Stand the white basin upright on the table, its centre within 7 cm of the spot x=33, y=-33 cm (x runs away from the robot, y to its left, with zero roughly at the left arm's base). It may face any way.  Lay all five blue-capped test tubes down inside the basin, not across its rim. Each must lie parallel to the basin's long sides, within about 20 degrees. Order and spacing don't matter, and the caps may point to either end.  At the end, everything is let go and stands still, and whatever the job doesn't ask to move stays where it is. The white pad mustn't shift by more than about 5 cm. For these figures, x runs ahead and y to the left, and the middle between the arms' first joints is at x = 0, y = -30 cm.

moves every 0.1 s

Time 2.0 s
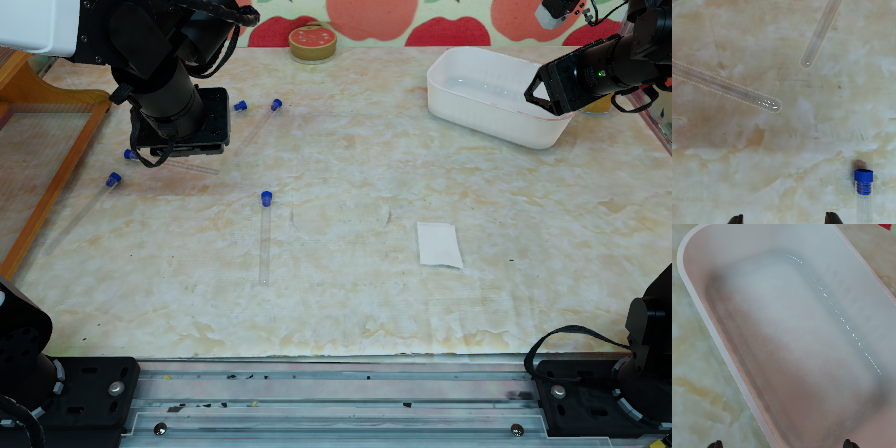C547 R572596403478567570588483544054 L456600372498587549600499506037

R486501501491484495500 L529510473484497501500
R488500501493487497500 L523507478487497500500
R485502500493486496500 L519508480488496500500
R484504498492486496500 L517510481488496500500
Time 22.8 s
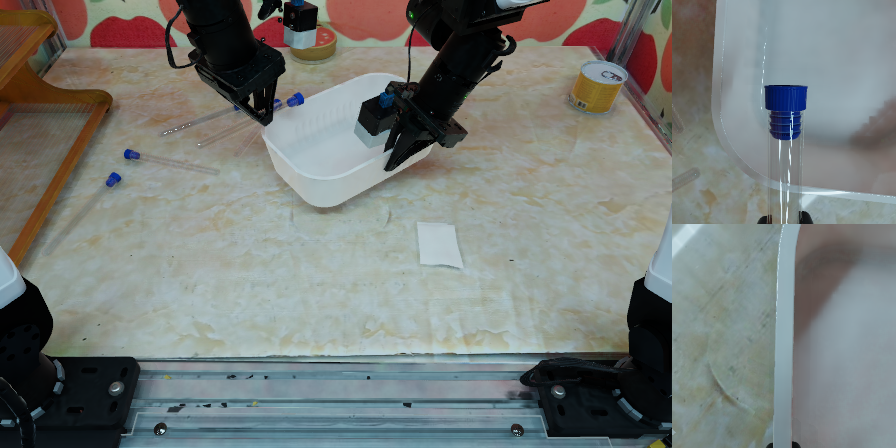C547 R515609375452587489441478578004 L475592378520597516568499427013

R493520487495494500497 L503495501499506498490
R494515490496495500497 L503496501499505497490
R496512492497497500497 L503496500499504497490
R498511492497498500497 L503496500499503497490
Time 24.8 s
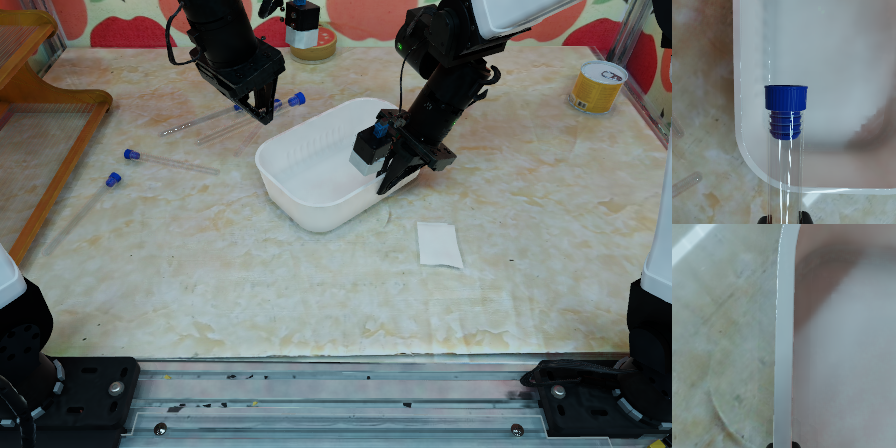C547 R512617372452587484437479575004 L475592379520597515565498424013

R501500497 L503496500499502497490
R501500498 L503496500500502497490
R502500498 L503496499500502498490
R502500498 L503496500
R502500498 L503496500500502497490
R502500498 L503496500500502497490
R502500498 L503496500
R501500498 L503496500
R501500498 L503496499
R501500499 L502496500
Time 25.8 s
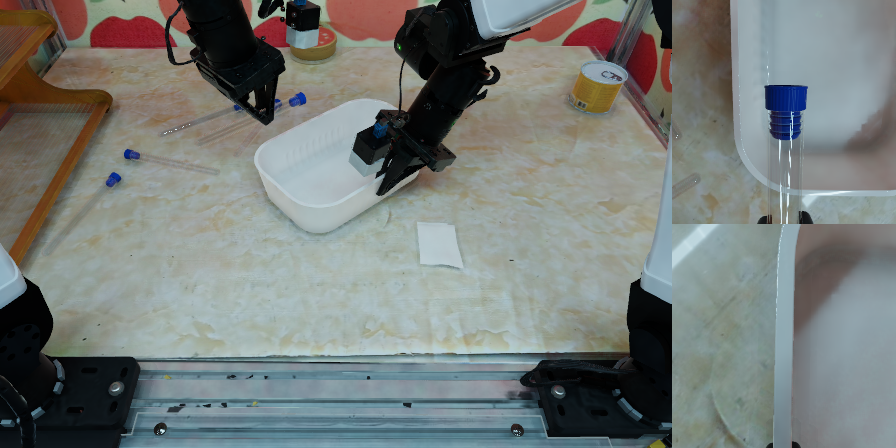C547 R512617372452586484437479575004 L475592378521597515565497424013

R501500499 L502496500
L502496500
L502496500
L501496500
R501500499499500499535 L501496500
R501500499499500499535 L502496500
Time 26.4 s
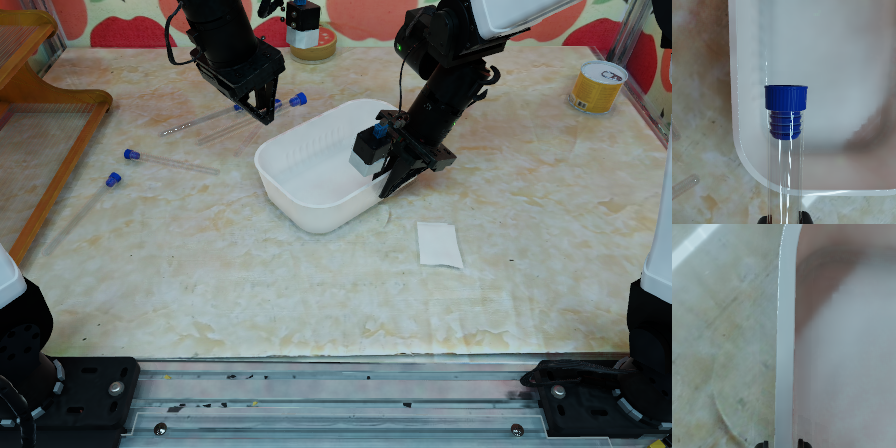C547 R513617371453587483437480575025 L475592378522597514564497423013

R501501499499500499524 L501496500
L501496500
L501496500
L501497500
L501496500
L501496500
R503493502 L501497500
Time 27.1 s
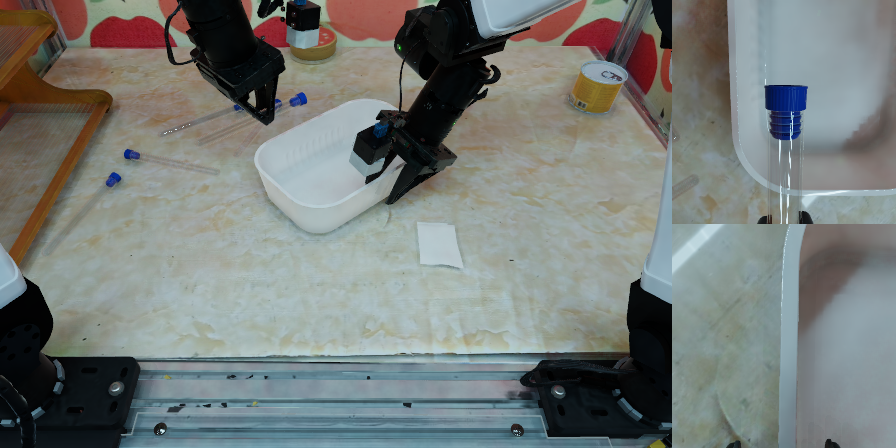C547 R513617371453587483437481575038 L475592378522597514564497423013

R506486503 L501497501
R512473505 L501497501
R516463505 L501497500
R519458504 L501497500
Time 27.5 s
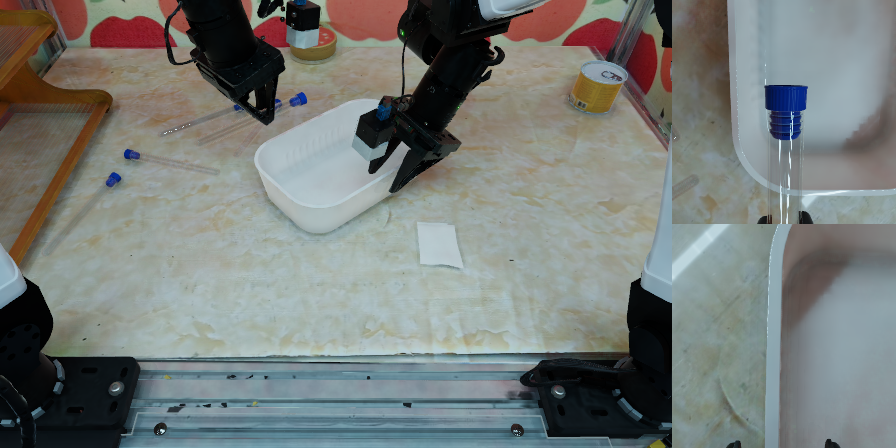C547 R514612373454587481437482575038 L475592378522597514564497423013

R527457499501503500500 L501497500
R533458492499505499500 L501497500
R534465489498506498500 L501496500
R538475485496509497500 L509498503
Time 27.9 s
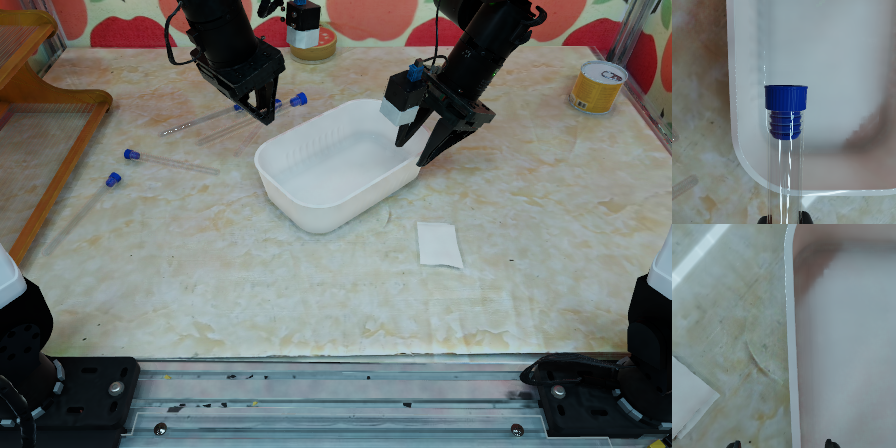C547 R523601373453587483441484579038 L476592378522596514564496423013

R541484481495512496500 L516500505501500500490
R539490480495512496500 L520501506
R538494478495512495500 L530506508
R536496480494512495500 L537511509500498502490
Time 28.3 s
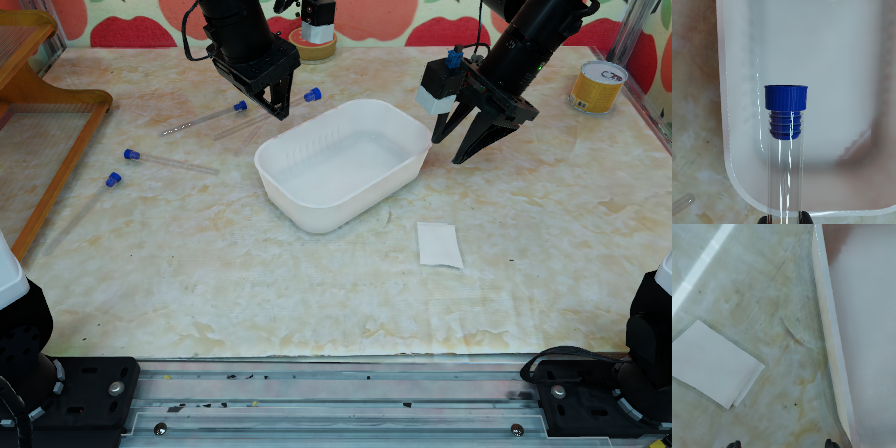C547 R533598369453587484451489586038 L482591380523596515563497422013

R538498479494513494500 L543512512500498502490
R532499483495511495500 L531510509501497502490
R529499483496509495500 L529512510501496502490
R528498484496509495500 L531514510501496503490
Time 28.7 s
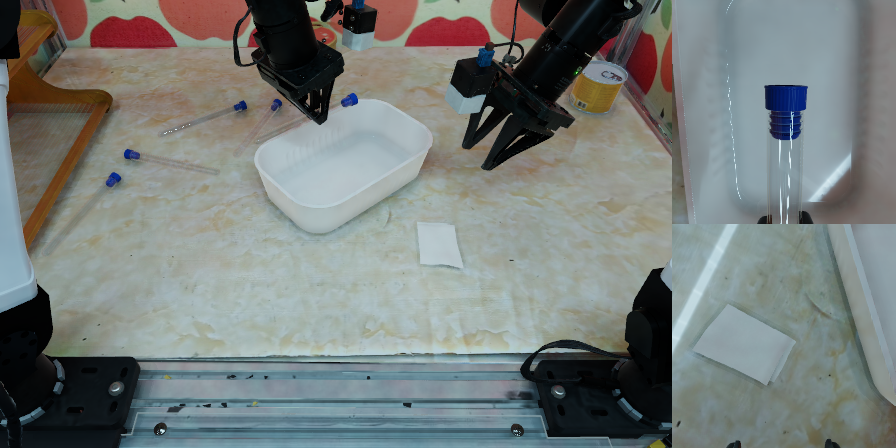C547 R541597365452587485460494592038 L493594383523596515562497422013

R530499482495510494500 L538517514502496503490
R525499485496508495500 L529517509501497503490
R519500486497505495500 L519527504500497503490
R515500487497504496500 L510534504500497502490
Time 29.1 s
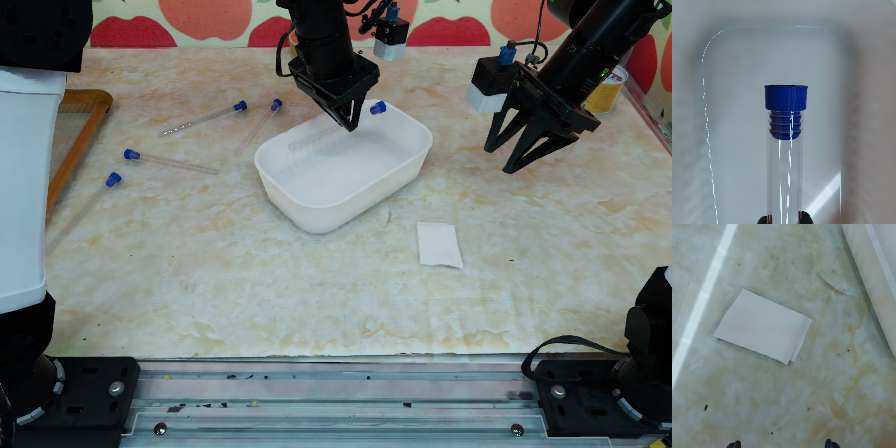C547 R547597363453587486467497594038 L502599385522597514562498422013

R515500487497504496500 L509541507501497502490
R514500489498503496500 L506539504501497502490
R511500490499502496500 L503540501500498502490
R509500490499501496500 L501535501
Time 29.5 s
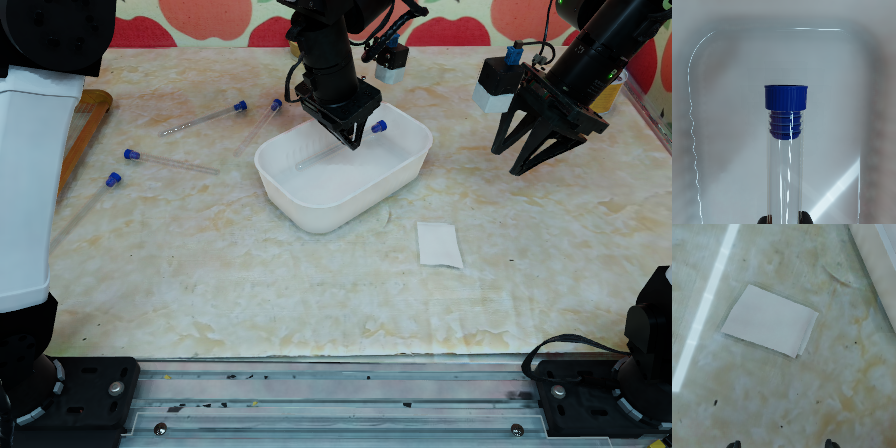C547 R548597363453587485469499595038 L503608387521597515563498423013

R508500491499501497500 L502532501
R508500491500501497500 L501531501
R508500492500501497500 L501529500
R507500492500501497500 L500525499
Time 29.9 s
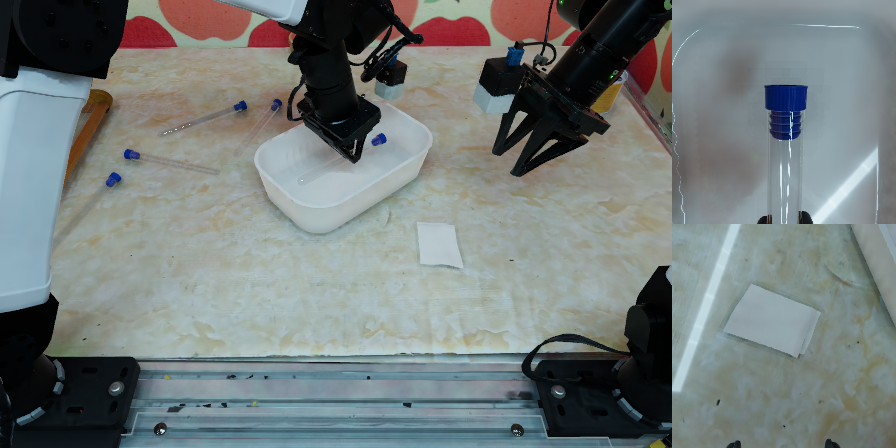C547 R549597362453587485470500595038 L504615387522596516563498423013

R507500492500501497500 L500520499
R507500492500501497500 L499519498500498503490
R507500492500501497500 L499520497500498503490
R507501493500501497500 L498522496499498503490
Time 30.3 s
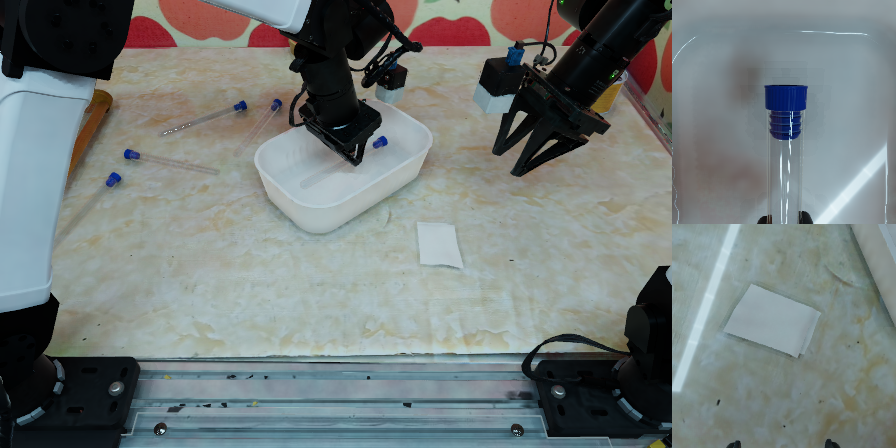C547 R549597362453587485470500595038 L504617388523596517564499423013

R507501493500501497500 L496524496499498503490
R506500494 L497521496499498503490
R506500495 L497518496499499503490
R505501495 L498514497499499503490
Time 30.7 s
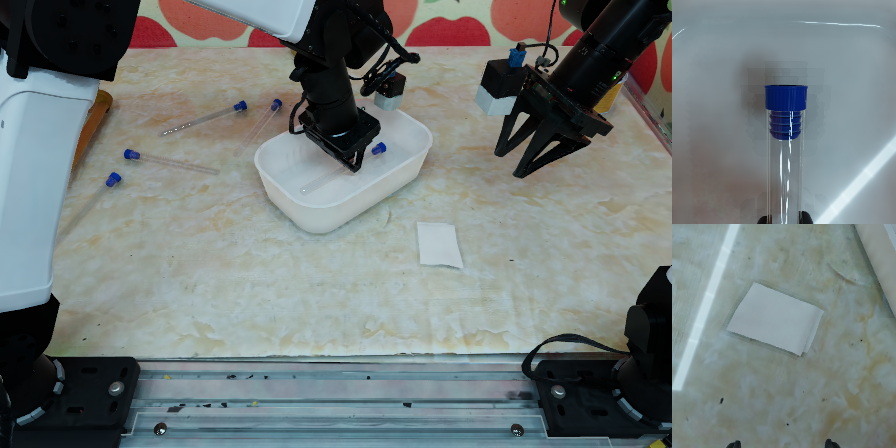C547 R549596361453587485470500595038 L504620388523596517564499423013

R505501495 L498513496499499503490
R505500495 L498513496499499503490
R505500496 L498513496499499503490
R505500496 L497513496499499503490
R505500496 L497513496498499503490
R505500496 L497513495498499503490
R505500496 L497513495498499504490
R504500496 L498513495499499504490
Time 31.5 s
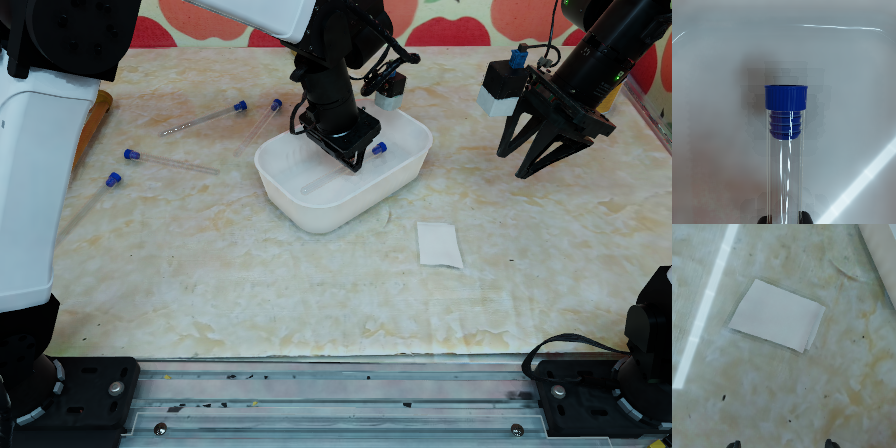C547 R550596361454588486470500595038 L504620388523596517564499423013

R503501497 L497513495499499504490
R501501498 L497512495499499503490
R501501499 L497512496499498503490
L497512496499498503490
L497512495498499503490
L497514495498499503490
L497517495499499503490
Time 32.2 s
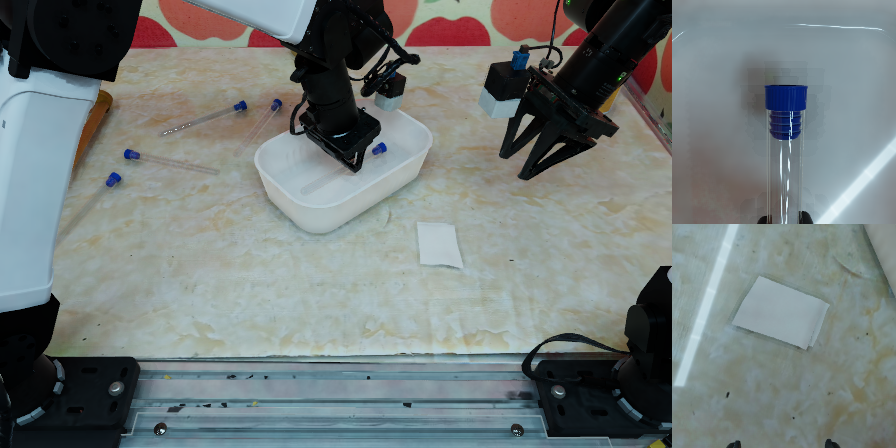C547 R550596360455588486470500595038 L504620388523596517564499423013

L497518495499499504490
L497518495499499504490
L497517495498499504490
L497515496499498503490
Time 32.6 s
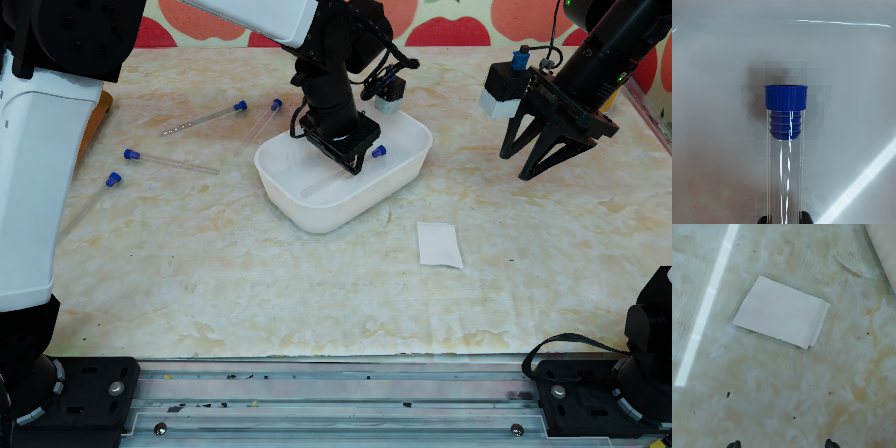C547 R550597360455588486470500595038 L504621388523596517564499423013

L497513496499498503514
L497513496499499503511
L496513495499499503509
L496513495498499503500
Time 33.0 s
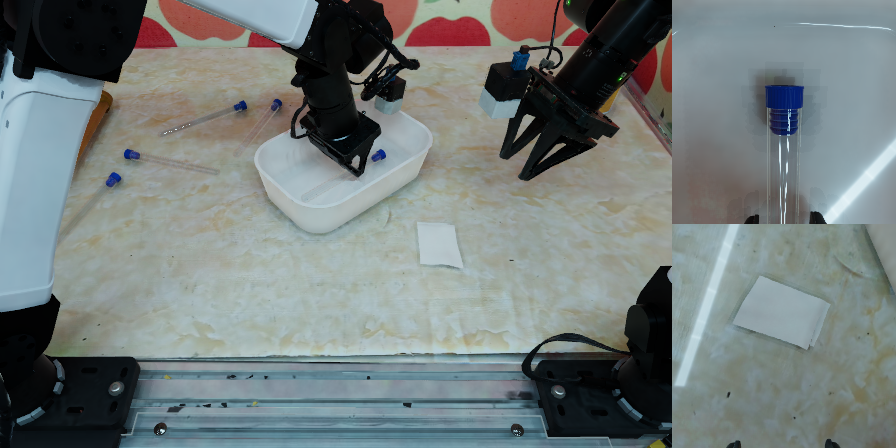C547 R550597360455588486470500595038 L505622388523596517564499423023

L496513494498499503500
L497512494498499503500
L497503494499498504500
L497493494499498504500
L496470495498496504500
L498447497499495503500
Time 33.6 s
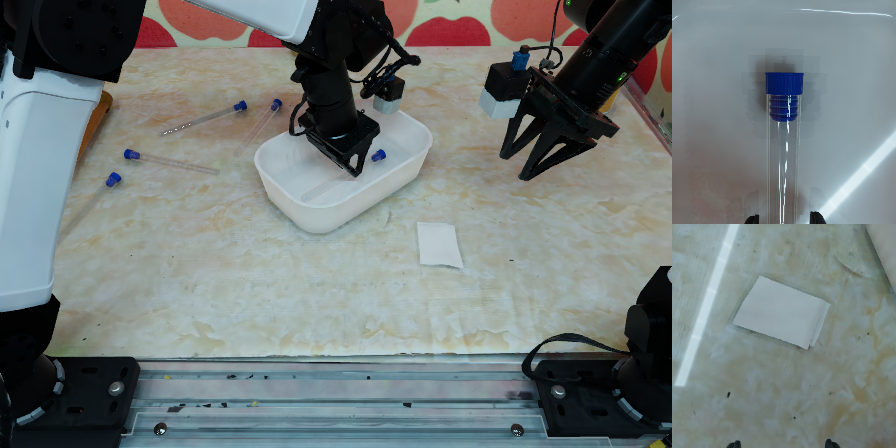C547 R550597360455588486470500595038 L504621388521597515564498423023

L493432504500493502527
L483427506500491502527
L470446511499489503514
L458469517498486504500
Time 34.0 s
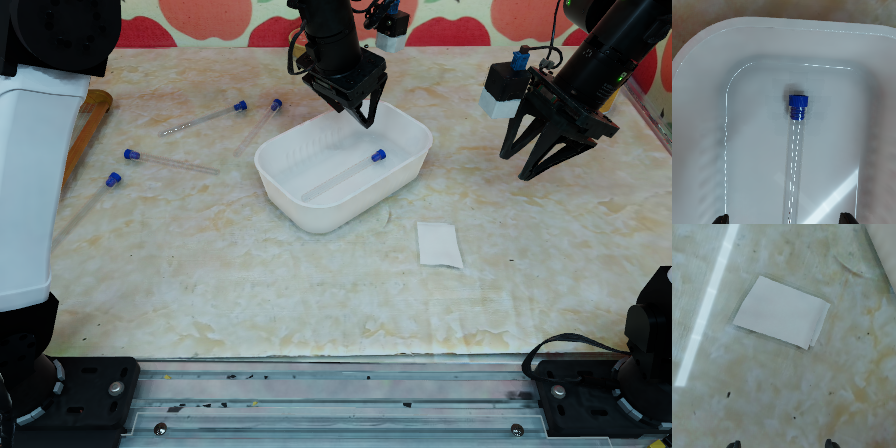C547 R550597360455588486470501595038 L503599393522596519569498428050

L451488520497485505500
L464496513498489504500
L470495515499490503500
L472494518500490502500
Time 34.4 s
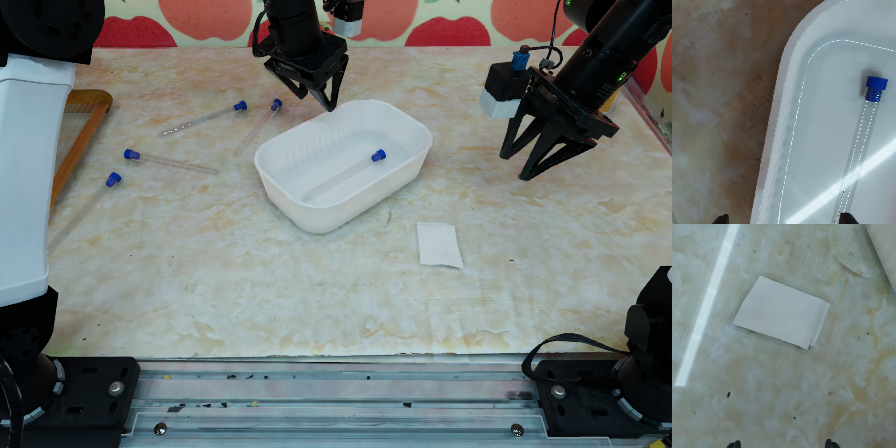C547 R550597360455588486470501595038 L491599399517597518577498436050

L467494524500489502500
L472497520500490502500
L470502521499490502500
L471508520498490503500
